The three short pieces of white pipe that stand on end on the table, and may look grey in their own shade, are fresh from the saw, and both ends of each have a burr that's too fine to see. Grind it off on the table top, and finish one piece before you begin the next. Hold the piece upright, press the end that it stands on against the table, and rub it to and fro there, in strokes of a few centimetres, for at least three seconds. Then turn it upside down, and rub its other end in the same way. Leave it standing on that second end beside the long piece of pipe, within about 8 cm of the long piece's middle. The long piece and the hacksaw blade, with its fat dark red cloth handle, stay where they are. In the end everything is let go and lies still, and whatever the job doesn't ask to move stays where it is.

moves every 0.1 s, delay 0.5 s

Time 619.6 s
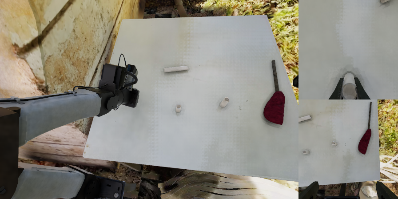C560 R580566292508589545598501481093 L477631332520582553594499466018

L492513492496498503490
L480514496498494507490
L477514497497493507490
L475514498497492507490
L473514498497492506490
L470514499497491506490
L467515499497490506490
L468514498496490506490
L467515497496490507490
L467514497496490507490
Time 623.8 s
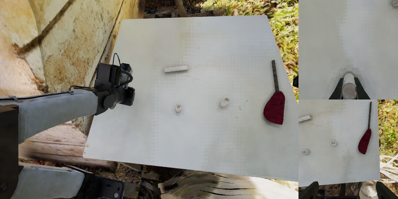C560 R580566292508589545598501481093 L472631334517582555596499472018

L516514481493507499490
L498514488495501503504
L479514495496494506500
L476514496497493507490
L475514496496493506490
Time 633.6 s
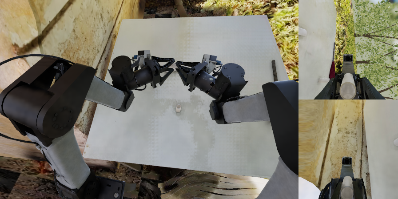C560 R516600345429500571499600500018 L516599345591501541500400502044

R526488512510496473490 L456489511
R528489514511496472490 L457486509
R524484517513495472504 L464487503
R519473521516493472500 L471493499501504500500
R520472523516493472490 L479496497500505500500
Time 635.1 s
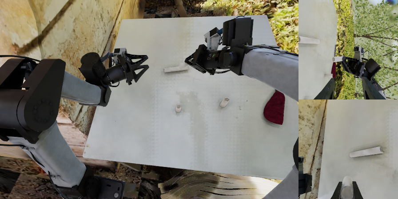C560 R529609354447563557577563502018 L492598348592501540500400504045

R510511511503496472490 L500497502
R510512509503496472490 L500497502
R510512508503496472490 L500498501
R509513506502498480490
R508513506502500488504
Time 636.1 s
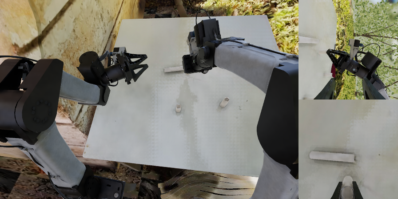C560 R533624359486583554598505517018 L492597348592501539499400503045

R503512496
R503512497
R503514497
R503514496
R503511496
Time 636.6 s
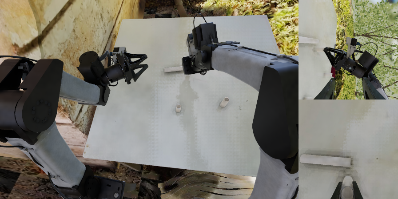C560 R534628360489582556598501517018 L492597348592501539499400503045

R503507496
R503507496
R503507496
R503506496
R503506496
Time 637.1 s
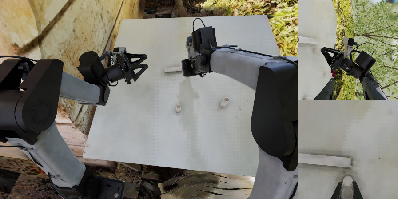C560 R534630360489582556598501517018 L492597348592501539499400503045

R502506496
R501506496
R491503494498498502490
R482501493498496505490
R479501492498495505490
R475501491498494504490
R471501490497493504490
R469501489497493504490
R470501490497493504490
R471501490498493504490
R491501495499499500490
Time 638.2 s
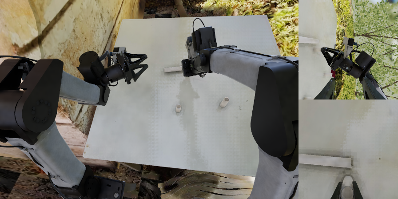C560 R533630360489582557598501518018 L492597348592501539499400503045

R511501499499504496490
R516501500499506495490
R518501500499506496490
R520501501499506496490
R523501501499507496490
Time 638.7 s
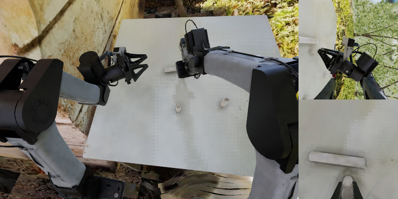C560 R527630359487582556597501522018 L492597348592501539499400503045

R526501502499507496490
R530501502499508496490
R533501503499508496490
R531501502499508497490
R527501502499507497504
R506501499498501502500
R487501496498495506490
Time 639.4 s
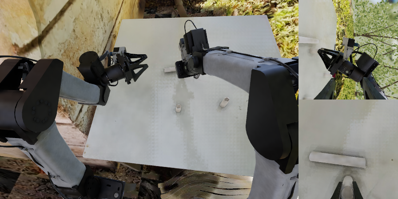C560 R529630359489582556598500520018 L492597348592501539499400503045

R483501495498494507490
R481501494498494506490
R481501494498494506490
R479501494498494505490
R476501493498494505490
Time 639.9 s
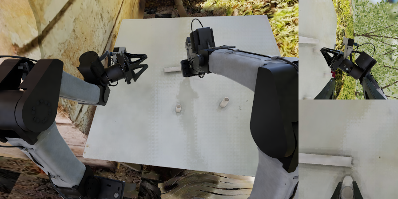C560 R533630360491582556599499517018 L492597348592501539499400503045

R473501492498493504490
R472501492498493504490
R473501492498493504490
R475501492498494504490
R495501496498499500490
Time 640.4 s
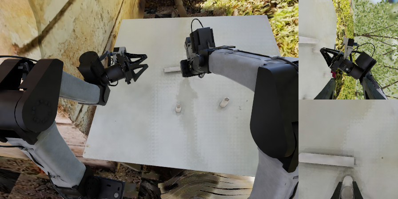C560 R532630360489582556598501518018 L492597348592501539499400503045

R513501500499504495490
R517501501500505495490
R518501501499505495490
R520501502499506496490
R523501502499506496490
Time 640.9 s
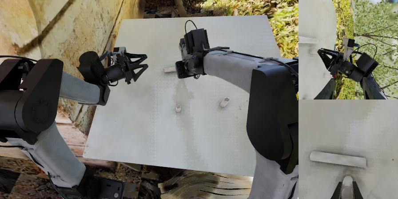C560 R527630359486582556598501522018 L492597348592501539499400503045

R527501503499507496490
R530501503499508496490
R532501504499508496490
R530501503499507497504
R527501503499507497500
R507501500499501502490
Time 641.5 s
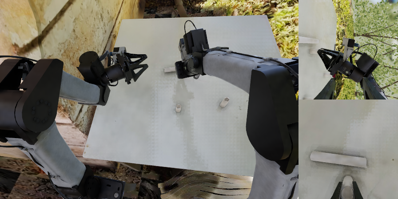C560 R527630359487582556598500521018 L492597348592501539499400503045

R487501497498495506490
R483501496498494507490
R481501495498494506490
R481501495498494505490
R479501495498494504504
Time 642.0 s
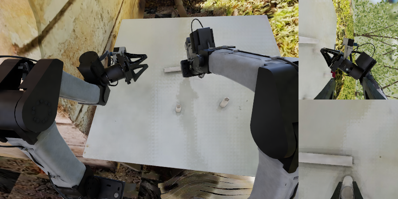C560 R533630360491582556599499517018 L492597348592501539499400503045

R476501494498494504490
R472501493498493504493
R471501493498493504493
R474501494498493504493
R477501494498494504490
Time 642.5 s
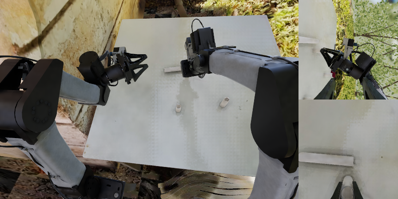C560 R533630360489582556598501518018 L492597348592501539499400503045

R496501498499499499490
R513501502500505495490
R517501503500505495490
R518501503500506495490
R520501503500506496490
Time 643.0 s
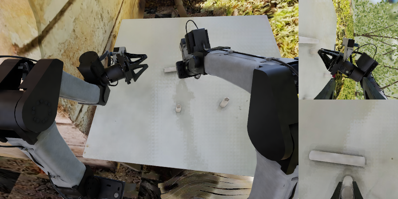C560 R527630358486582555598502522018 L492597348592501539499400503045

R522501504500506496490
R524501504499506497490
R526501504499506498490
R526501504499506498490
R526501504500506498490
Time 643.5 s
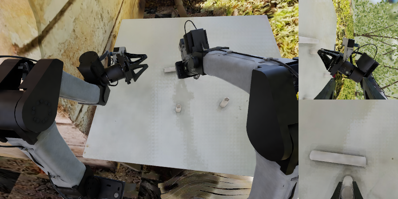C560 R528630358488582556598500521018 L492597348592501539499400503045

R525501503500506497490
R512499501499503500490
R500497499498499502490
R499497499499499503490
R499497500
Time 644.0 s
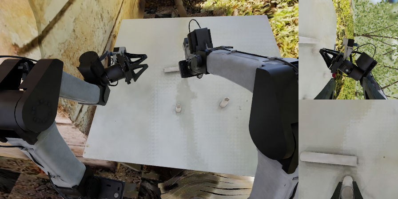C560 R532630359491582556599499517018 L492597348592501539499400503045

R500497500499499502521
R500497500499499502521
R500496501499499502514
R500495503
R500493504
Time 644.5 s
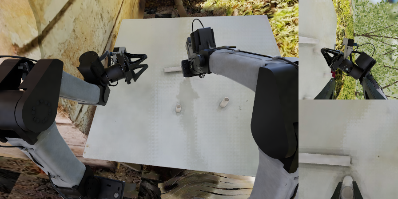C560 R534630360492582556599499516018 L492597348592501539499400503045

R501492505
R500484503
R500475501
R500460499503500500500
R501444498505500501500
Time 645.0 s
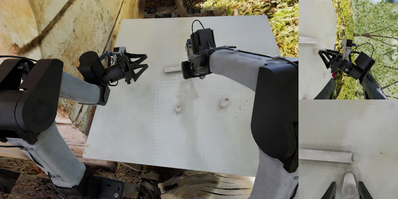C560 R534631358491584554599500517037 L492597348592501539499400503045

R501430499508500501500
R500421500510500501500
R500436502510500501500
R500456504509500501500
R500474503506500500500
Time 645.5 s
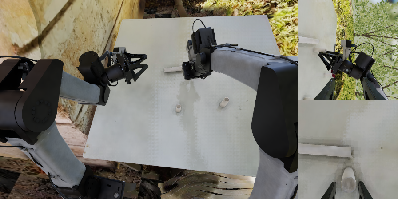C560 R535630354491588547599501517037 L492597348592501539499400503045

R500480502505500500500
R500480502505500500500
R500480502505500500500
R500481502505500500500
R500483501504500500500
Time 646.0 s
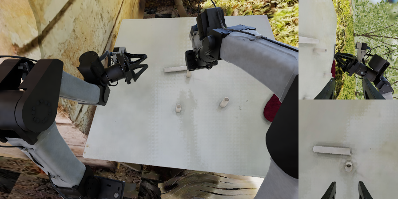C560 R535615354490585552599501517037 L492597348592501539499400503045

R499489501
R499496501
hold
hold
hold
R496499488500498500500
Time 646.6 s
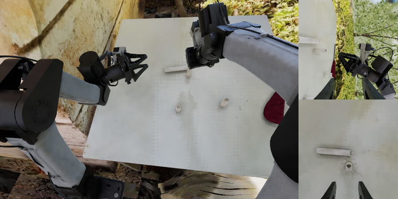C560 R535611354490583555599501517037 L492597348592501539499400503045

R493498476500496500500
R490500462499495500507
R487504455499494500507
R484510452497494500500
R488513464496495500500
R489516465496496500500
R488520461497496500500
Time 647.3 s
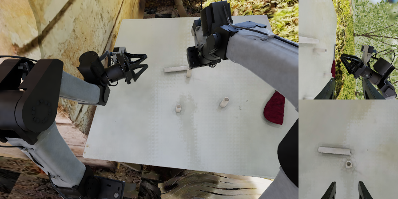C560 R535607350489582557598501518041 L492597348592501539499400503045

R486523452496495500500
R489518464496496500500
R491520466497497500507
R490526462497497500507
R489532454495497499500
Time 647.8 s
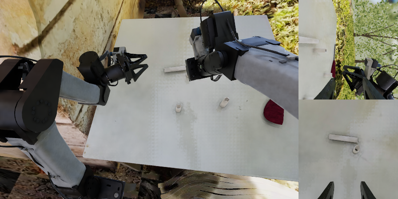C560 R531607337486581557597501523044 L492597348592501539499400503045

R492526465495498499500
R496526472496499499500
R497528476497499499500
R497531473496499499500
R498529475495499499500
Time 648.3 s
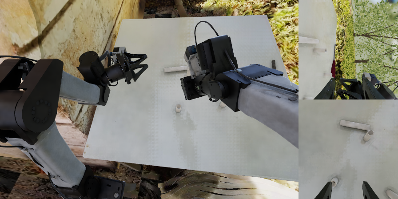C560 R526610323481581556595501530050 L492597348592501539499400503045

R499525479495500499500
R499523483496499499500
R499522485496499499500
R500523485496499499500
R500522485496499499500
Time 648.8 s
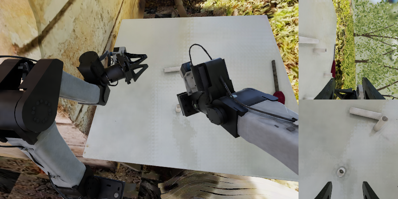C560 R523616314479581555594501535050 L492597348592501539499400503045

R500522485496498499500
R499522485496498499500
R499519486496498499500
R499517487496498499500
R500515488496498499500
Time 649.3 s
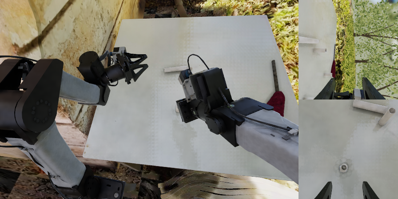C560 R523620311478581555593501536050 L492597348592501539499400503045

R500515489496498499500
R500515489496498499500
R500516489496498499500
R500513491496499499500
R499508494
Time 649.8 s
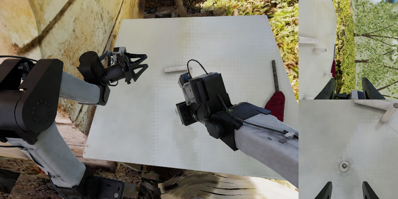C560 R523621310478581555593501537050 L492597348592501539499400503045

R499505497
R500504498
R500504498
R500503499
R500503499
R500503499
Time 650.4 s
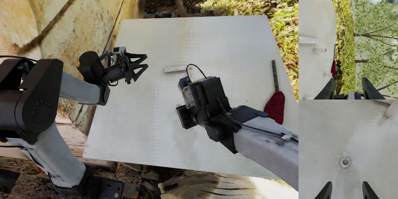C560 R523624308478582553593501538050 L492597348592501539499400503045

R500502499
hold
hold
hold
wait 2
R497506507
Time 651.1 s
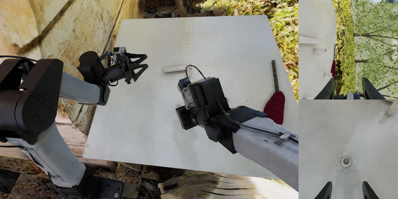C560 R523625307478583552593501538050 L492597348592501539499400503045

R494511513
R492513516
R492506516
R492499517504499501500
R492495519504499502500
R492493519505500502500
R492493519505500502500
R493493518504500502500
R493492516504500501500
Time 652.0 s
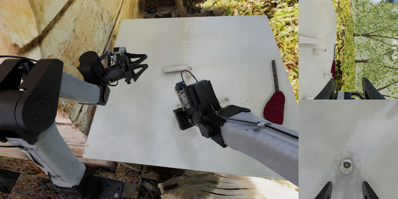C560 R521633309479585548592501538050 L492597348592501539499400503045

R493491516505500502488
R493491517505500502488
R495491515504500502494
R495491514504500501500
R496489513505500502500
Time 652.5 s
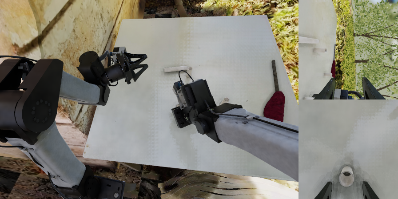C560 R520635311479585548592501538050 L492597348592501539499400503045

R496488513505500502500
R496489512504500501500
R497489511504500501500
R497491510503500501500
R499495506
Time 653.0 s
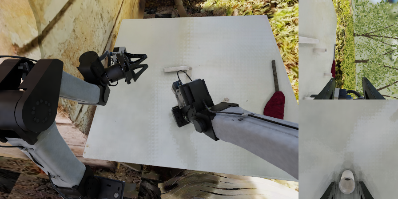C560 R520636312479585548592501538039 L492597348592501539499400503045

R499497504
R500499502
hold
hold
hold
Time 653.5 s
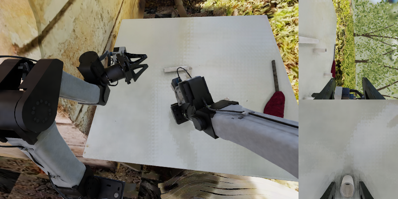C560 R518634315478583551592501538039 L492597348592501539499400503045

R500500500501500500471
R500500500501500500471
R501501499500500500487
R501502498499500500494
R501502497499500500494
R501502497499500499494
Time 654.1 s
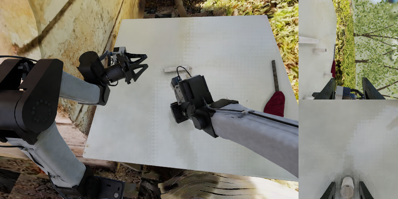C560 R518633316477583552592501538023 L492597348592501539499400503045

R508507500500502498504
R513511502501504496500
R515515502500505495500
R520515500499505495500
R522514498498506496500
R523514497497506496500
R522514495496506496490
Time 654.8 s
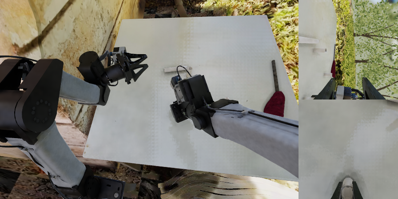C560 R518633317477581554592501538017 L492597348592501539499400503045

R520514495496505496490
R520514494496505496504
R521514494496505496500
R521514494496505496500
R518514493496504496500
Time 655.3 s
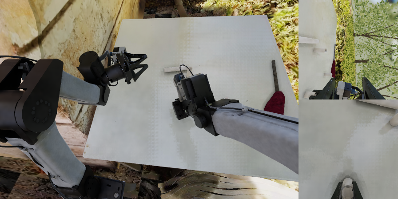C560 R521633320479580556594500535017 L492597348592501539499400503045

R515514492496503496500
R513514491496503496500
R513514491496503496500
R513514491496503496500
R513514491496503496500
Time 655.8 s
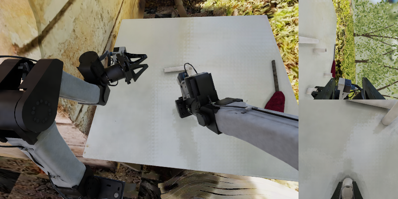C560 R524633321481580557595500532017 L492597348592501539499400503045

R513514491496503496490
R512513491496503496504
R500509487494498500500
R488505483493494505500
R485505483494493505500
R483505483494493504500
R481505484495492504500
R479505483495492504500
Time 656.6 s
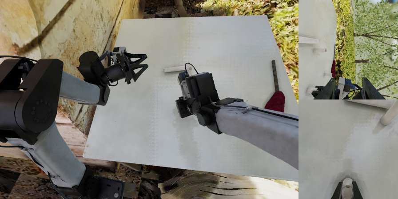C560 R524633321481580557595499532017 L492597348592501539499400503045

R476505482495491504500
R473505481495491504500
R474505481495491504500
R474505481495491504490
R493505489497497500504
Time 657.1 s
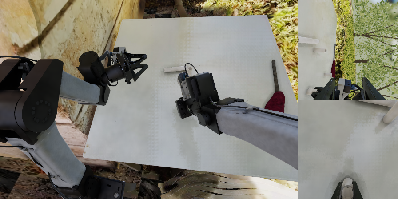C560 R523633320480581556594500533017 L492597348592501539499400503045

R511505497499504496500
R515505499499505495500
R515505499499505495500
R518505500499506496500
R521505501499507496500
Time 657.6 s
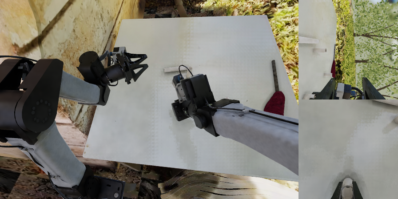C560 R519633318477581554593501538017 L492597348592501539499400503045

R521505501498507497500
R519505500498506497500
R518505500498506498500
R519505500498506497500
R519505500498506498500
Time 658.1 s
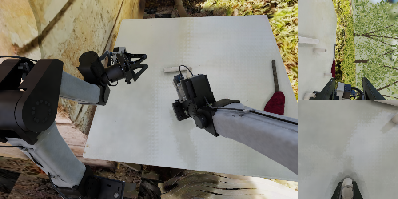C560 R522633319480581555594499535017 L492597348592501539499400503045

R500505494497499502500
R481505489496493506500
R476505487496491506500
R476505487496491506500
R475505486496491505500
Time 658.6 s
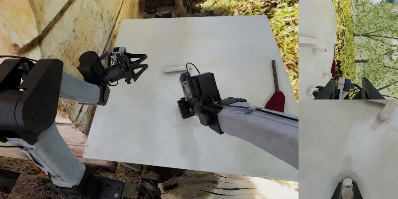C560 R526633320484581556595499530017 L492597348592501539499400503045

R475505485496491504500
R475505485496492504500
R474505485496492503490
R475505485496492503490
R476505485496492504504
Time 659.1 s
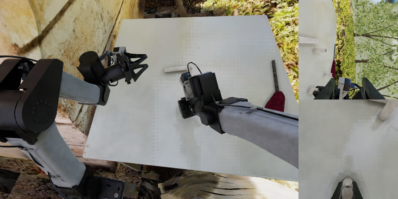C560 R525633320481581555595501532017 L492597348592501539499400503045

R476505485496492504500
R494505492498498500500
R511505499499504495490
R515505501500506495490
R516505501500506495504
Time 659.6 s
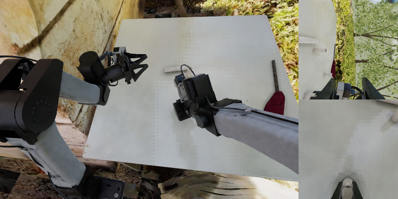C560 R520633318478581554593501537017 L492597348592501539499400503045

R518505502499506496500
R519505502499506497490
R519505502498506498490
R518505501498506498504
R517505501498505498500
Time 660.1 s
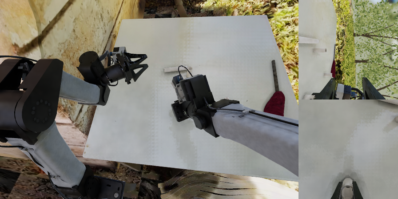C560 R520633317478581554593500537018 L492597348592501539499400503045

R517505501499505498490
R517505501499505498490
R498505494497499502504
R479505488496493506500
R475505487495491507490
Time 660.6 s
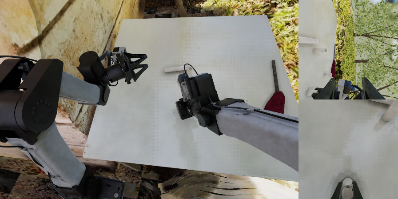C560 R525633319482581555595499532018 L492597348592501539499400503045

R475505486495491506490
R474505486496491505504
R472505485496491504500 L502500500
R473505485496491504490 L504500500
R475505486496492504490 L507500499
